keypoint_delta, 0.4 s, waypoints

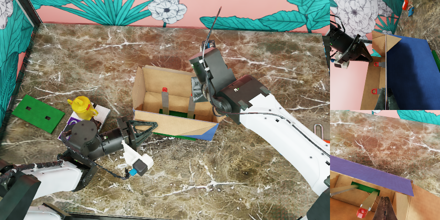R 97 674 389, -6 78 62, 100 0 10, 0. L -49 713 278, 91 10 39, -3 98 -18, 3. Camera 873, -2 91 42, 100 2 0

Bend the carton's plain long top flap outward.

R507494550496497502496498502 L500498499501493499500501498
